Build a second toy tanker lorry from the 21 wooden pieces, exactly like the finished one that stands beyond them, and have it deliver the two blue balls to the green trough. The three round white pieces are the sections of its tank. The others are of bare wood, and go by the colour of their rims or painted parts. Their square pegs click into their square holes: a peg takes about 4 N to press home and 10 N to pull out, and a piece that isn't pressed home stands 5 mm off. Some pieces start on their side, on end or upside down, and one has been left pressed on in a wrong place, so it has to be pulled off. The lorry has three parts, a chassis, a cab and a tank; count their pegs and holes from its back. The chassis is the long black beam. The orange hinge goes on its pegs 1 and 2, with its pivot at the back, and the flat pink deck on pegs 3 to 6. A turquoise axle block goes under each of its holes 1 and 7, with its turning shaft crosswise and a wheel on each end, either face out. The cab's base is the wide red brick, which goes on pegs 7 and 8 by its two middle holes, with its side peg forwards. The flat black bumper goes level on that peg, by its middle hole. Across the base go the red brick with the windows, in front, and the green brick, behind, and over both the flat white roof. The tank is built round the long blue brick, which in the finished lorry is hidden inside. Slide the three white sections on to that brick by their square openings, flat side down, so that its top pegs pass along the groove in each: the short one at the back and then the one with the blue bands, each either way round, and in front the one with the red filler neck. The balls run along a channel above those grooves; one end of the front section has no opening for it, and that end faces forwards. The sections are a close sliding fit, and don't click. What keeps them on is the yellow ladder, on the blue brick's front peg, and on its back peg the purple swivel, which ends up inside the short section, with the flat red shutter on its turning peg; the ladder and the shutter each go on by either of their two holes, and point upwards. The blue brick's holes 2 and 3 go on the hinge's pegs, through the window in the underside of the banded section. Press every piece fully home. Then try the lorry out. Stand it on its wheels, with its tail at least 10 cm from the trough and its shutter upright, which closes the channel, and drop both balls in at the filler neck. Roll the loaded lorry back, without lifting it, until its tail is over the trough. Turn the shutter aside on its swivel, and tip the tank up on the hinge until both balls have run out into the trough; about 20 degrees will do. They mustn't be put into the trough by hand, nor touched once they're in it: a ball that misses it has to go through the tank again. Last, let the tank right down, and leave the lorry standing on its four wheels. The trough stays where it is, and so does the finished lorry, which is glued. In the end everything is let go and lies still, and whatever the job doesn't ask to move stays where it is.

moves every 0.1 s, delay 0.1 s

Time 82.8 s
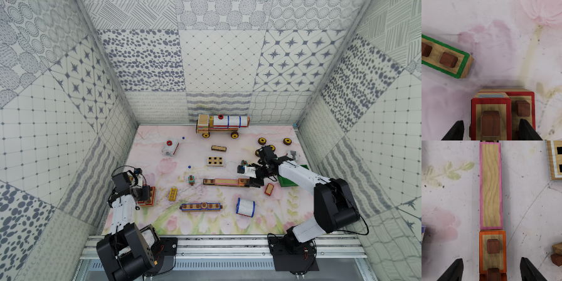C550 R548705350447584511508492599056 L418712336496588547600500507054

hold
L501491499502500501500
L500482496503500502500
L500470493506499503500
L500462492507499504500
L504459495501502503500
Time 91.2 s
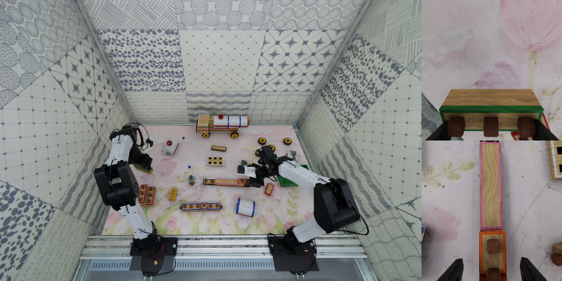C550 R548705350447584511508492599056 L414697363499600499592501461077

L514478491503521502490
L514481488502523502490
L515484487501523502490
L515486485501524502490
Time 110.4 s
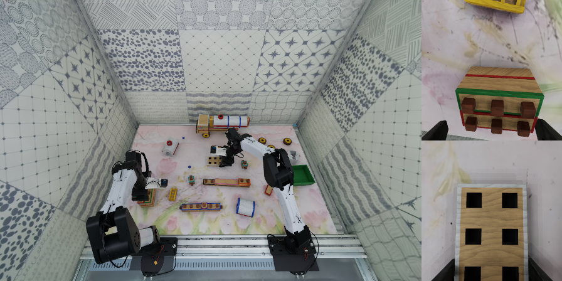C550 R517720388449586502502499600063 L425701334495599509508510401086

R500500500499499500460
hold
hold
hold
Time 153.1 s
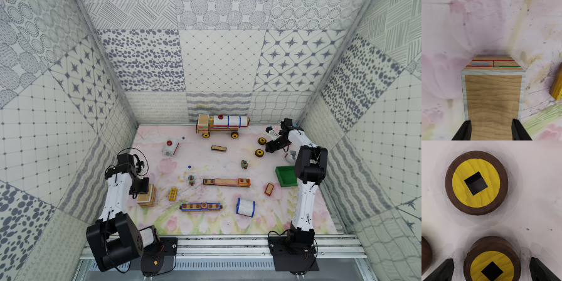C550 R599719414485594532589499546074 L423699331498599513600501508040

R500505502
R500504501
R499502501
hold
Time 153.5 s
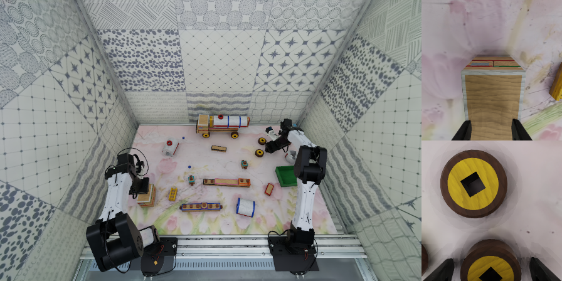C550 R599720414485594532589499545074 L423699331498599513600501508040

hold
hold
hold
R501500500500501500460
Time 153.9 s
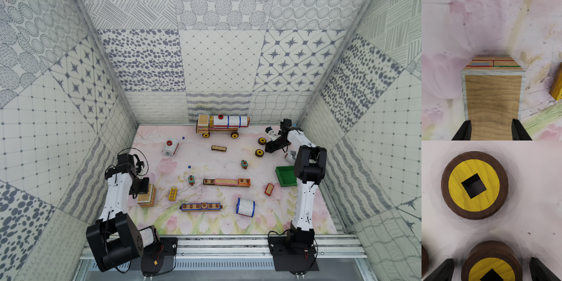C550 R598720414485594532589499545074 L423699331498599513600501508040

R501500500500501500460
R501500500500501500460
R500500499500500500460
R500500499500500500460
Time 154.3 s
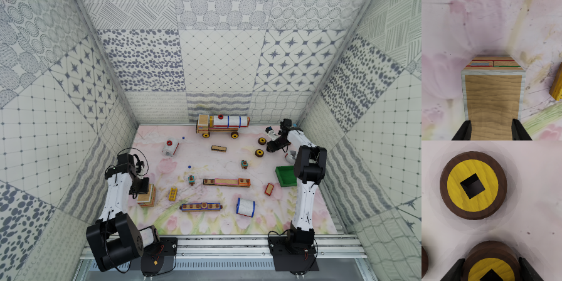C550 R599720415485594532589499545051 L423699331498599513600501508040

R500500499500500500460
R500499500
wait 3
R500490500502500500490
R500480500504500500490
R503463491504503500490
R506445482503505500490
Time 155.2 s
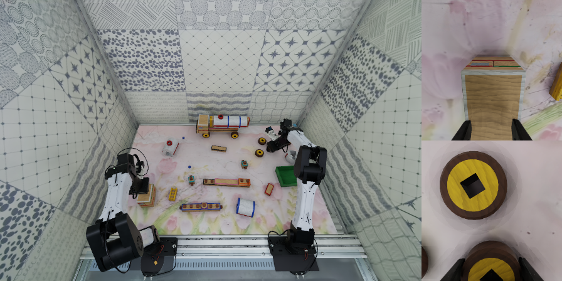C550 R599720414485594532590499545051 L423699331498599513600501508040

R510434466503507500490
R512430455504508500490
R514445448503509500490
R516461452502509500490
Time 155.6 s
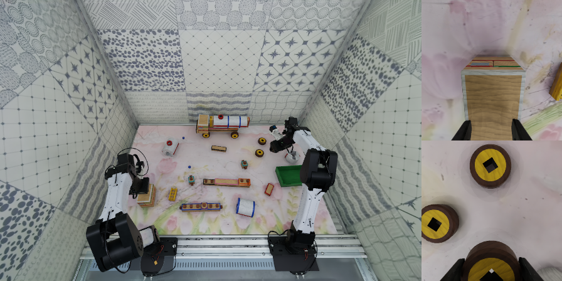C550 R600703401487593534592499539051 L423699331498599513600501508040

R514473456501508500490
R510481471501505499490
R510481471502505499490
R511480468503505499490
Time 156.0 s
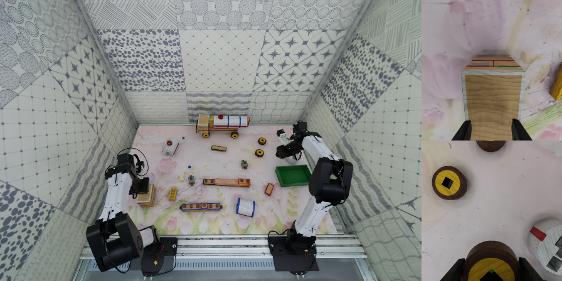C550 R603700390489594533594499534051 L423699331498599513600501508040

R513480459502506500490
R512478472504505499490
R510481472504505499490
R509486467503505499490
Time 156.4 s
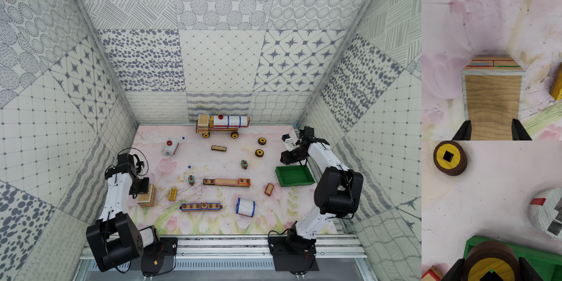C550 R606697378491594534596499529051 L423699331498599513600501508040

R511489458502506500490
R511486470503505499490
R510486471503504499490
R508491467502503499490
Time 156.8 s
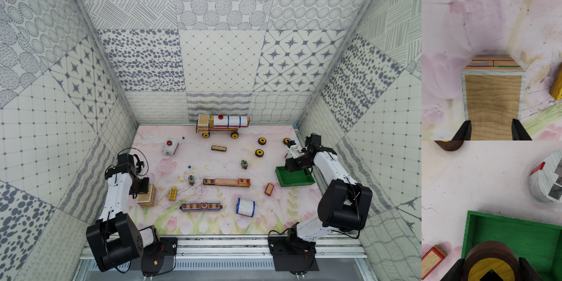C550 R608696367493594534597499524051 L423699331498599513600501508040

R509495457501504500490
R508493467502503500490
R507493468502502500490
R506497466502501500490
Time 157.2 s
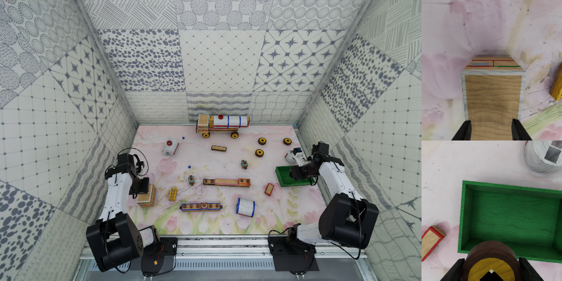C550 R611696356495594534598499518051 L423699331498599513600501508040

R506501458501502500490
R503498468
R502499470502500501490
R503504467502500501490
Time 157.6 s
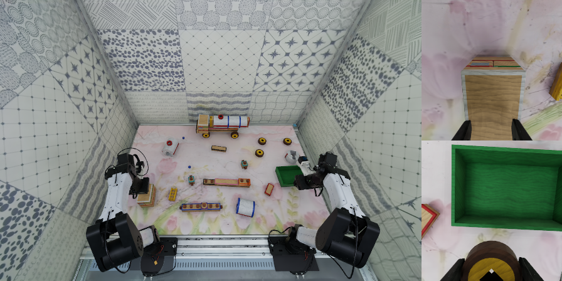C550 R614698344498594534599498513051 L423699331498599513600501508040

R504508459501502501490
R501504469
R500506473502499501490
R501512472502499501490
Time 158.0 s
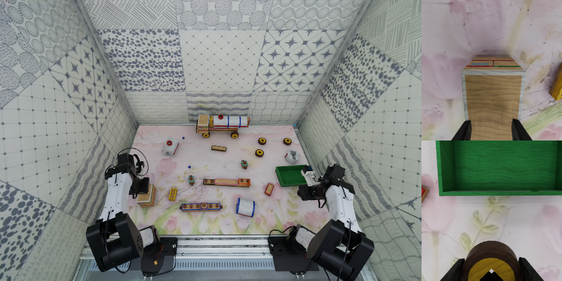C550 R617701332500594534600498507051 L423699331498599513600501508040

R502518467502501501490
R501512476
R500512486504498500490
R500513494504497500490
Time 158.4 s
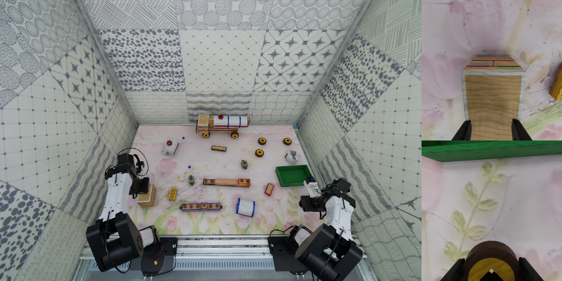C550 R619708322500595532600499502051 L423699331498599513600501508040

R500515495504498500490
R501512497504498499490
R502508500505498499490
R502505503505498498490
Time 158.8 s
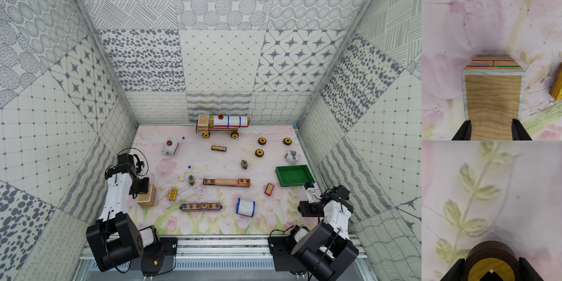C550 R618714319499595531600500501051 L423699331498599513600501508040

R502504505505498499490
R502503505504498499490
R502504505504498499490
R501504504504499499490
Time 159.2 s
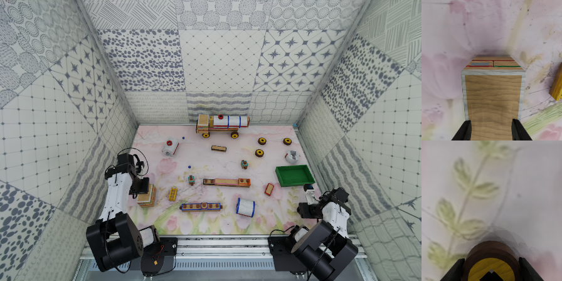C550 R618717319500595532600500501051 L423699331498599513600501508040

R501504504504499500490
R501500504504499500490
R501498505504499500490
R500496505504498500490
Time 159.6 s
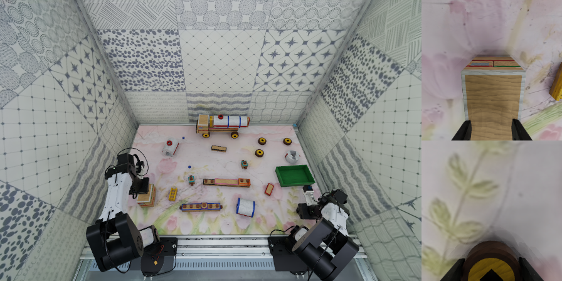C550 R619719318500595532600499501051 L423699331498599513600501508040

R500496504503498500490
R499496504503498500490
R499496503503498500490
R500496503
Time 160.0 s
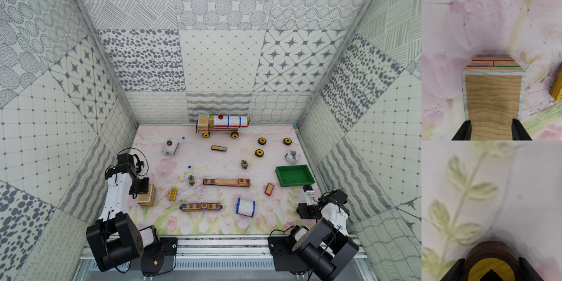C550 R619719319500594533600499501051 L423699331498599513600501508040

R500497502
R500498502
R500498501
hold
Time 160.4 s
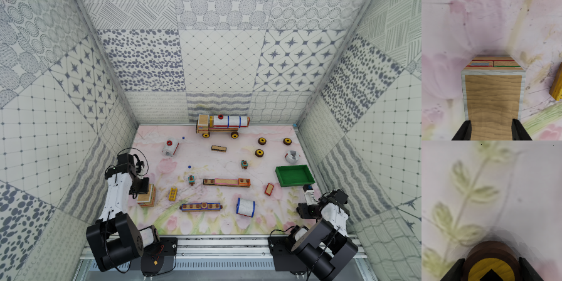C550 R619719319500594535600499503051 L423699331498599513600501508040

hold
hold
R500503500
R500506500
R499507500
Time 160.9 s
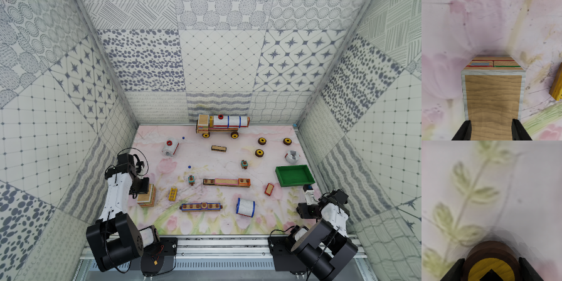C550 R619718320500593536600499503051 L423699331498599513600501508040

R499507500
R499506500
R499504500
R499504499
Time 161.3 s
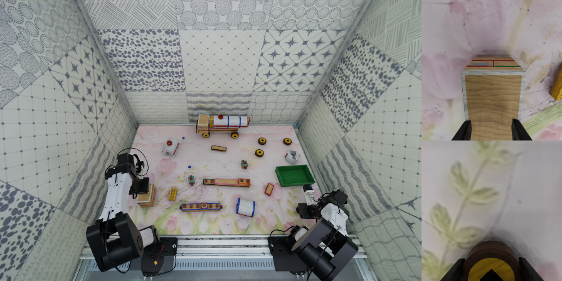C550 R619719320500593536600499503051 L423699331498599513600501508040

R498504499
R498504499
R498503499
R500502499
hold
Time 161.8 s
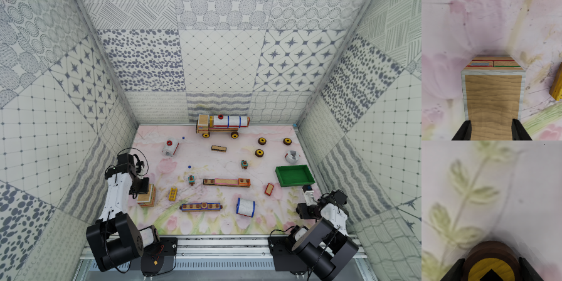C550 R619720320500593536600499503051 L423699331498599513600501508040

hold
R500501500499501500526
R500501500499501500526
R500501499499500500523
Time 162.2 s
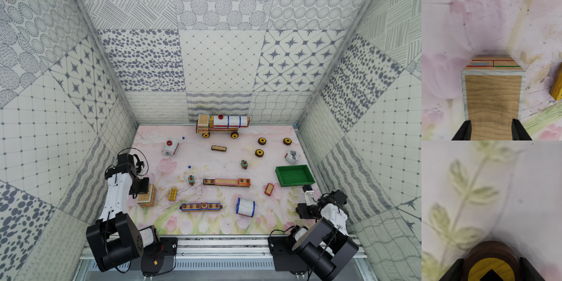C550 R619720320500593536600499502064 L423699331498599513600501508040

hold
hold
hold
hold
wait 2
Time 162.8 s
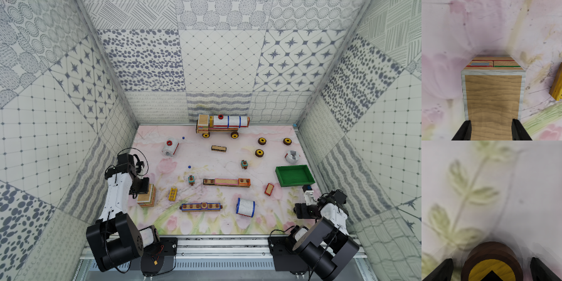C550 R619720320500594535600499502076 L423699331498599513600501508040

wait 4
R500490498502500498500
R500481496504501496500
R504474496505501494500
R507471497505500494500
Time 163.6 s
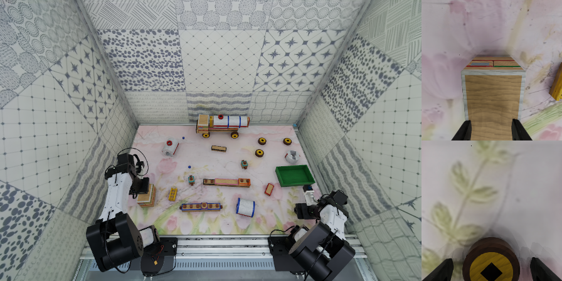C550 R619716319505592538600494502076 L423699331498599513600501508040

R513468511505498494500
R518464524506495493500
R513468537507495493474
R507473544507495494474
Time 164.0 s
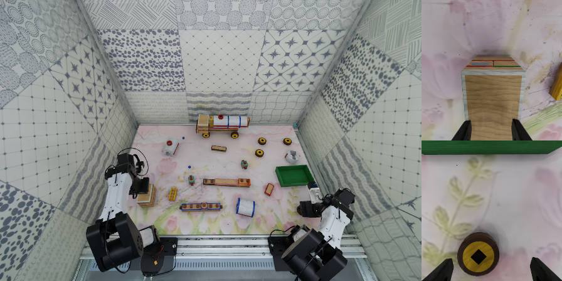C550 R622708322509590542599488504070 L423699331498599513600501508040

R503477547508497494485
R507481537508502494500
R506480539510504494500
R501480543511504495500
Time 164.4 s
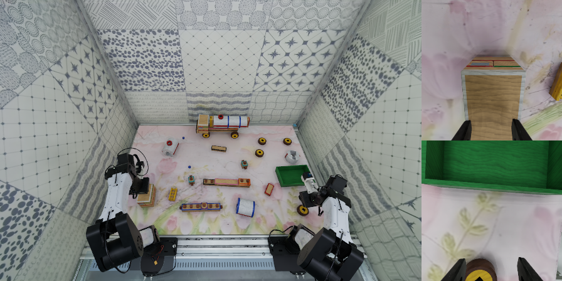C550 R620705333508589545598485511050 L423699331498599513600501508040

R496479551512502495500
R500480542511504496500
R499479542512505496500
R495479545513505497500
